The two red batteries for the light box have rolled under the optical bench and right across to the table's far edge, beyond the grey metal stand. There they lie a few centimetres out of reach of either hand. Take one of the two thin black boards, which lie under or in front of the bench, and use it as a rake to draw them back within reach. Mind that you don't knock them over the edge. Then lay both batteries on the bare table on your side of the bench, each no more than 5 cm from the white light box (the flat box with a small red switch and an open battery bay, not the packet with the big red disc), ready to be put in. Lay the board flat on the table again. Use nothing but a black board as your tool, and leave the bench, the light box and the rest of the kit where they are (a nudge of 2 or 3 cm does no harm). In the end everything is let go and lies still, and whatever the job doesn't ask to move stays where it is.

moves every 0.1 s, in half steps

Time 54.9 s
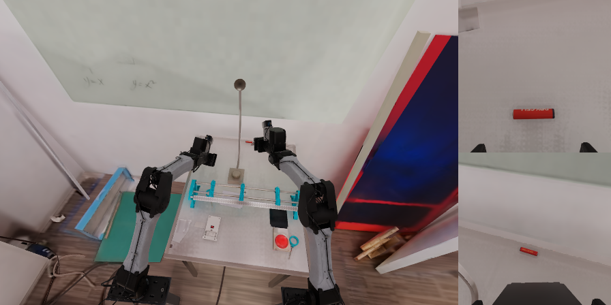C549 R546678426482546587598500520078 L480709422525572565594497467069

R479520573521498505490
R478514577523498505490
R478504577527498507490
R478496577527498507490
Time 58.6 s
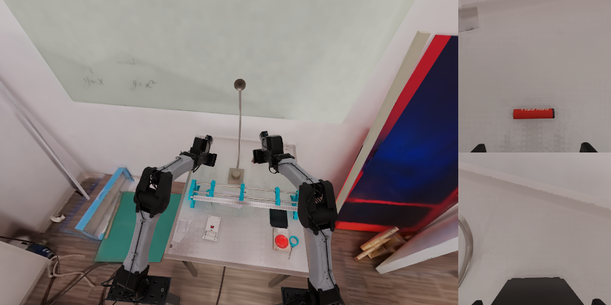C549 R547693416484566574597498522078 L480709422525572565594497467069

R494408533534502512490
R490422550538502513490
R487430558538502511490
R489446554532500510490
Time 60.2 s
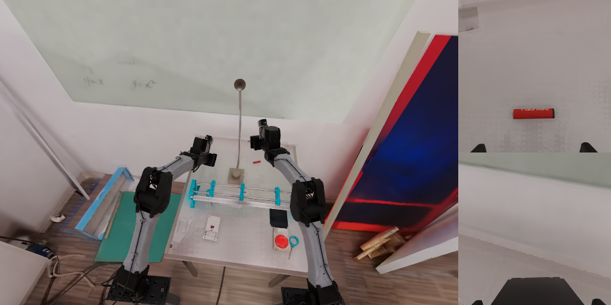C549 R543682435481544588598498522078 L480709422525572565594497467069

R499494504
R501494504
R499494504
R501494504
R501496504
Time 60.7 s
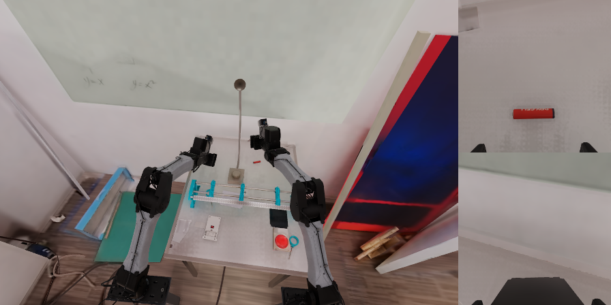C549 R543682435481543588598499521078 L480709422525572565594497467069

hold
hold
hold
hold
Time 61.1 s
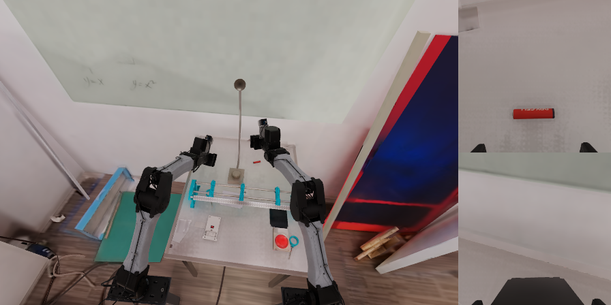C549 R543682436481542589598500521078 L480709422525572565594497467069

hold
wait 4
R501504504500500500508
R499506510
R495516527
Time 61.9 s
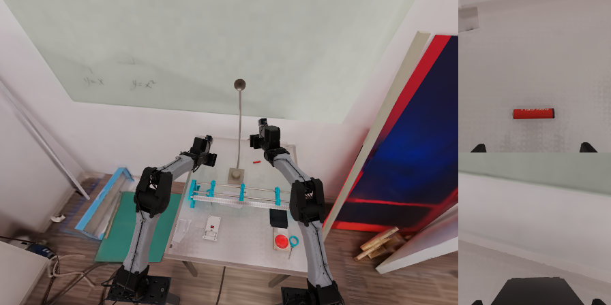C549 R542681437481541589598500521078 L480709422525572565594497467069

R495526539500500500500
R495548541
R496568535494502497500
R498582518492502497500
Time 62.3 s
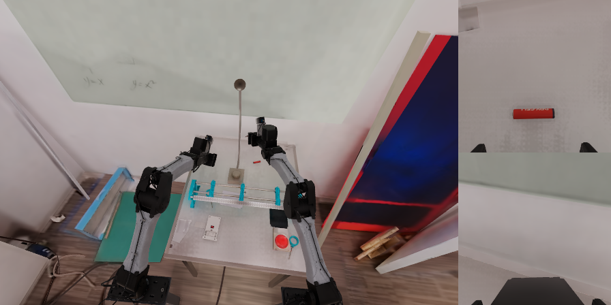C549 R540686445480537591598500521078 L480709422525572565594497467069

R501584508492502497500
R503574496490502497500
R505564491492502497500
R507562479487500496500
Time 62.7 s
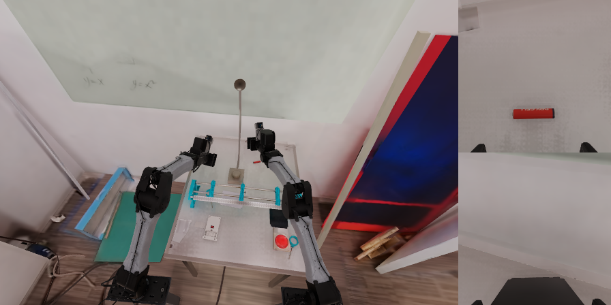C549 R540696445480541589598500521078 L480709422525572565594497467069

R510562470483500496500
R512550464479502495500
R512556454471502494500
R514564450467502492500
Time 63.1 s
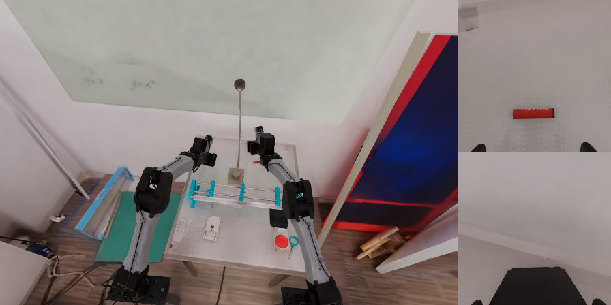C549 R541700443481543588598500522078 L480709422525572565594497467069

R514572448463502493500
R512564454467502492500
R513566456467502492500
R513566456467502492500
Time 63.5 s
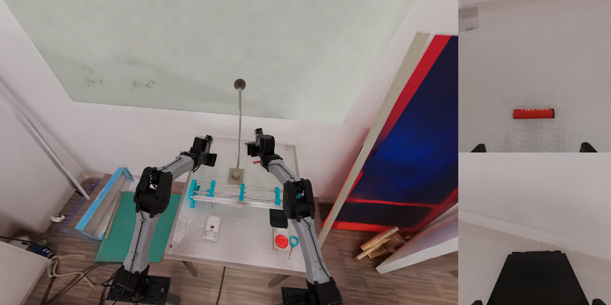C549 R541704440481548586598500522078 L480709422525572565594497467069

R513560458467502492500
R513562458467500492500
R511560458469500492500
R511558460471502492500
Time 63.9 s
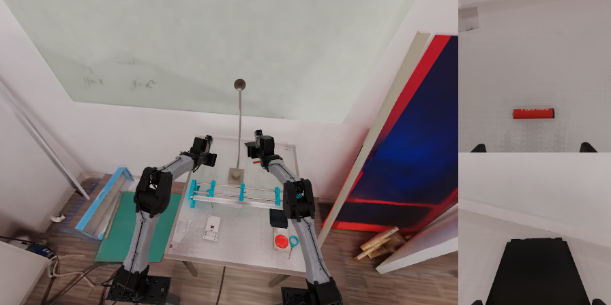C549 R542707439482553583598500522078 L480709422525572565594497467069

R511556462473500493500
R511556462473500493500
R511558462471500494500
R512556464473502493500
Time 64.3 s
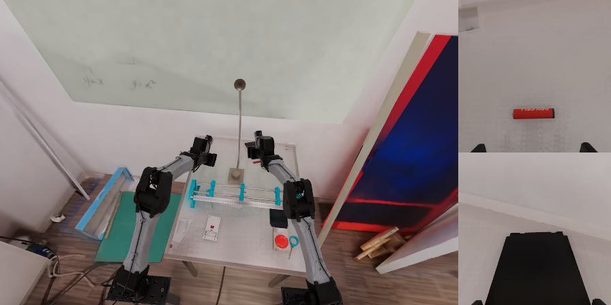C549 R542709438482555581598500522078 L480709422525572565594497467069

R512554464475502493500
R510550468477502493500
R510546468477500495500
R510546470477500495500
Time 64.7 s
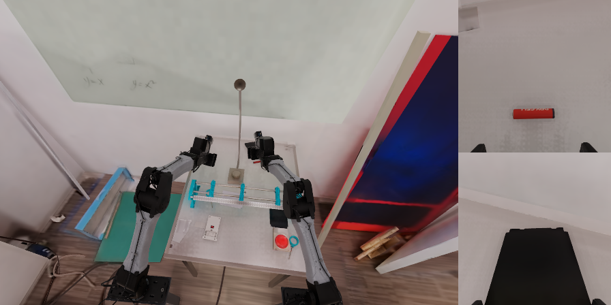C549 R542709437482557580598500522078 L480709422525572565594497467069

R508546471479500495500
R509542473481500494500
R509536477483502496500
R507532479485500496500
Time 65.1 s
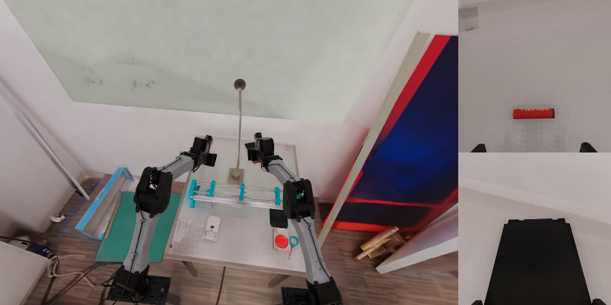C549 R542712435483561578598500522078 L480709422525572565594497467069

R506524483488500498500
R505514489494500497500
R503504496
hold
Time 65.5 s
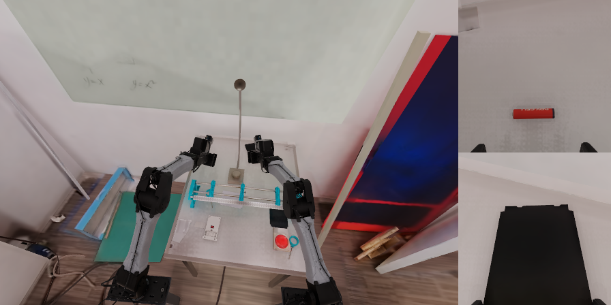C549 R543716433483565574598500522078 L480709422525572565594497467069

R500492502
R500490502
R500490502
R500490502
R501490504
R501490504
R501490504
R501490504
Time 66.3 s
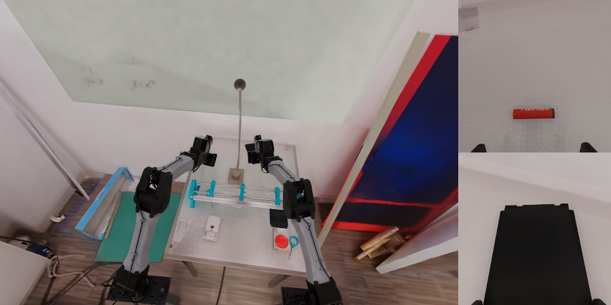C549 R543716433483565574598500522078 L480709422525572565594497467069

R501492504502500502516
R501492504502500500516
R499484508504500501510
R496476515510500503500
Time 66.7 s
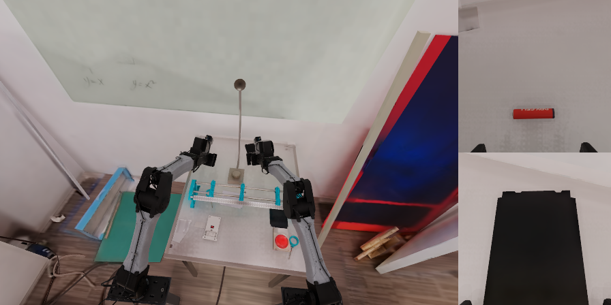C549 R543718431484568571598500522093 L480709422525572565594497467069

R496474517510500503500
R496474517510500503500
R496464515512500502500 L501504504
R498456512512500502500 L503506508500500502500
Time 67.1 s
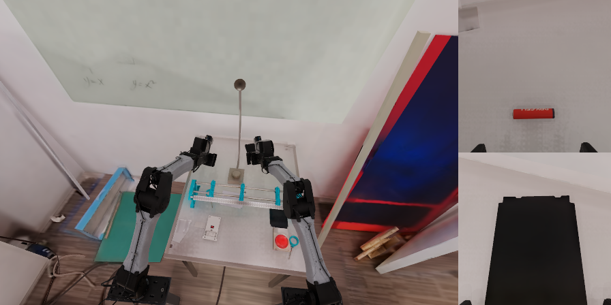C549 R543717432484567573598500522094 L480709422525572565594497467069

R499434508513500504500 L506514517502500502500
R500412502513500504500 L509526525
R500394498515500504500 L509538527502498502500
R499386494517500504500 L510544529
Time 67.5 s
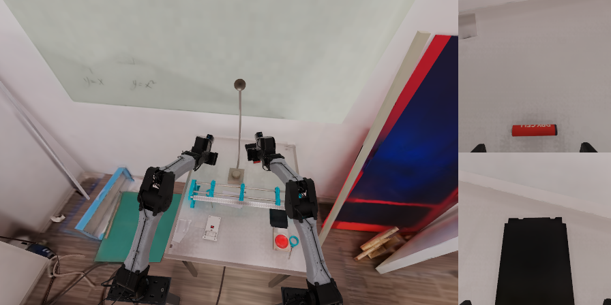C549 R543707432483562576598500522094 L481712426525571566595497468069

R501404476510500503495 L509538521
R503426459502500502495 L508528517
R504464439492500499490 L505524509
R503488427488500498490 L505522507500500500500
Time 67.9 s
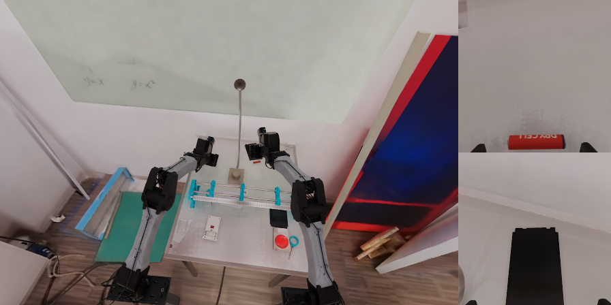C549 R545696426483561577598500522083 L481717427524572565595498468069

R502516421481500496490 L505520507
R501530429481500496490 L505518507
R500526450486500498490 L504514503
R496532466488500498494 L505510505
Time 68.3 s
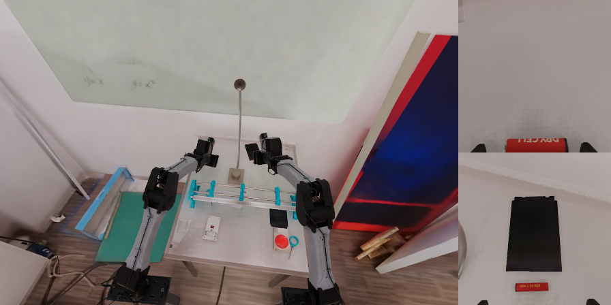C549 R547699417484567572598500521069 L481719428524572565595498468069

R493532479490500499500 L505508505
R492532483490500499500 L504508503
R492538483490500499500 L504508503
R492542483488500498500 L504508503
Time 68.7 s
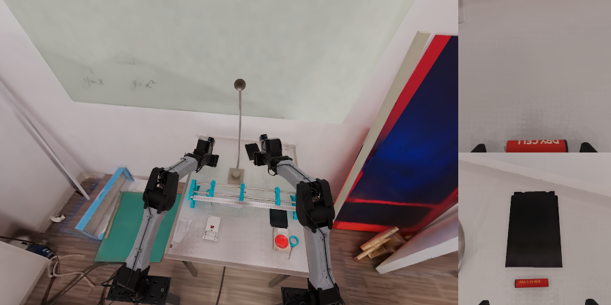C549 R547700416485568572598500521068 L482719428524572565595498468069

R492544483488500498500 L504508501
R492550483488500498500 L502508500
R492554483488500498500 L502508498
R492560483486500498500 L502508498
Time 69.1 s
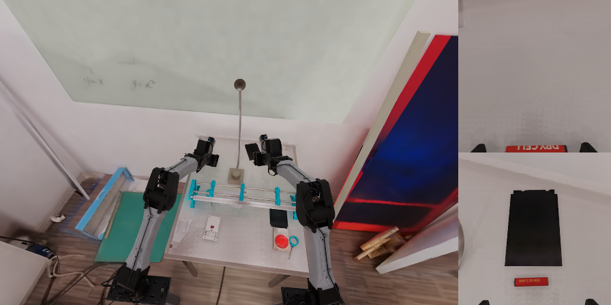C549 R547700416485569571598500521068 L482719429524571566595498468069

R492562483486500498500 L501508496
R492562483486500498500 L499508496498500500495
R492560483486500498500 L499508496498500500495
R492560483486500498500 L499508496496500501490
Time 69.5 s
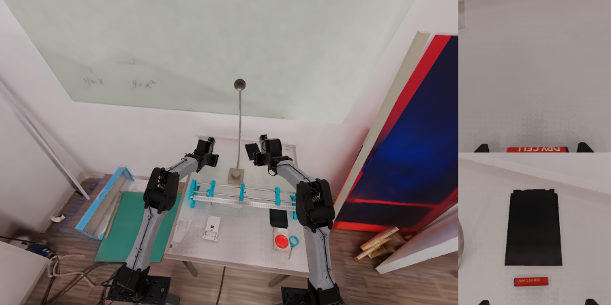C549 R547701416485569571598500521068 L482719429523570567595499468063

R492560485486500498500 L499508494496500501490
R492554485488500498500 L499508494496500501490
R492534487490500499500 L499508494496502501490
R497512492 L501506494496502501490
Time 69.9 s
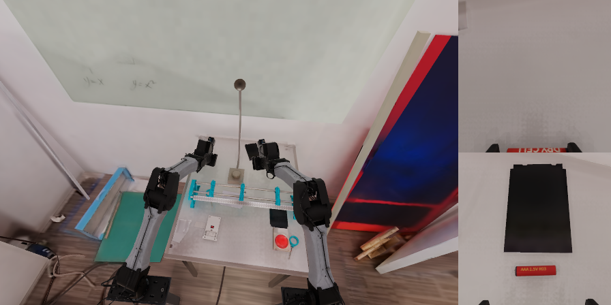C549 R546708414485573567598500522068 L482719429523570567595499469050

R500496500 L501506494496502501490
R502494502 L501506494496502501490
R502492504 L499506494496502501490
R501492504 L499506494498500500495
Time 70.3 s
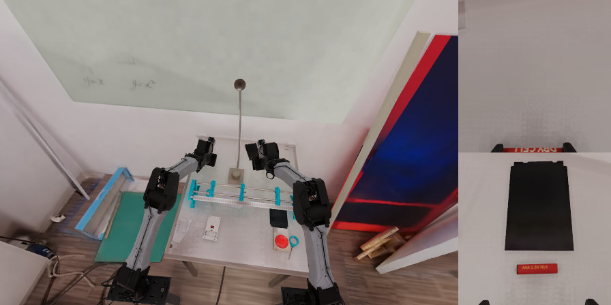C549 R546709413485574566598500521068 L482719429523571567595499468043

R501494504 L499506494498500500495
R501492504 L499506494498500500495
R501492504 L499506494498500500505
R501492504 L499506496
R501492504 L499506496
R501492504 L499506496
R501492504 L499506496
R501494504 L499506496
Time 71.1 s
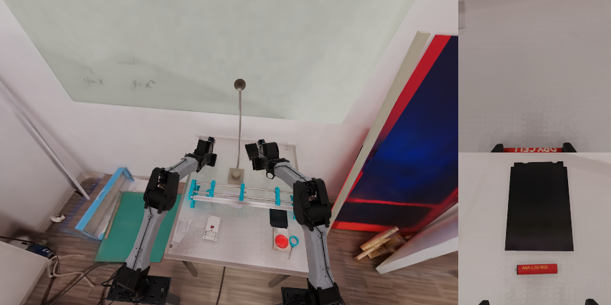C549 R546709413485574566598500521068 L482719429523571567595499468043

R500496502 L499506496
L499506496
L499506496
L499506496
L499506496
L499506496
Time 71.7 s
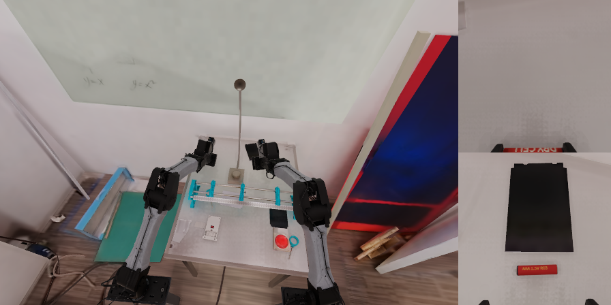C549 R546708414485574566598500521068 L482719429523570567595499468043

L499506496
L499506496
L499506494
L499506496
R499502504 L499494496
R497504508 L499482494
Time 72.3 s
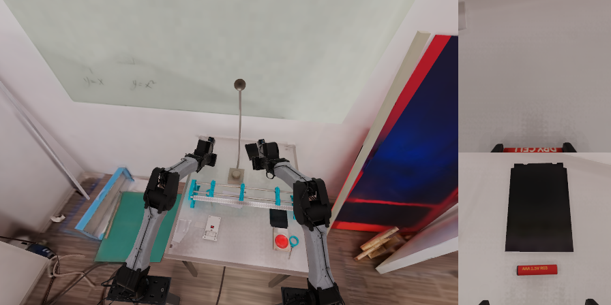C549 R546708414485573566598500521068 L482719429523570567595499468043

R496514519502498500500 L499456494
R496526529504498499500 L499426494
R496544531 L502400486498504502500
R496556529 L506376481502508502500
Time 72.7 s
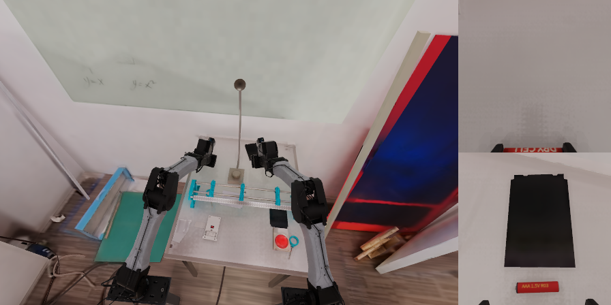C549 R545710418485572568598500521068 L482719425523576561594498467043

R497550521 L509356479508512503500
R498532512 L510358499516510500500
R499526510 L512342500524512499500
R499516510 L508356515528508498500
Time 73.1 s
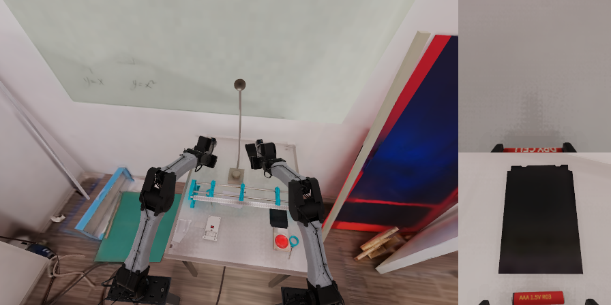C549 R544714420485572567598500521068 L483713418525581554593497462043

R499524508 L509350507528512498500
R501534504498498498500 L512338500528514498500
R500534502 L511350507528512498500
R500534502 L512340502530514498500
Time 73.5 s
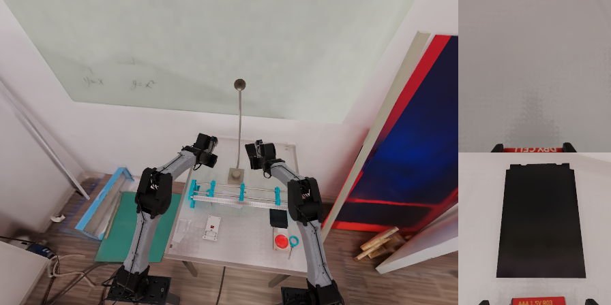C549 R544716420485573567598500521068 L484706413527581552590498457043

R500530502 L513338494530516498500
R500524502 L510356499528514498500
R500520502 L513354490528516500500
R500520502 L516354482528520500500
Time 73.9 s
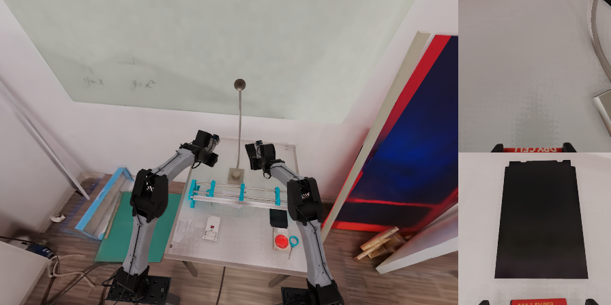C549 R544717420485572567598500521068 L486698408529582549586499450043

R502520500 L518358463527526503500
R502522500 L520356455529530502500
R502520500496498499495 L522362449529534502500
R502512500498498500495 L521372447529534502500
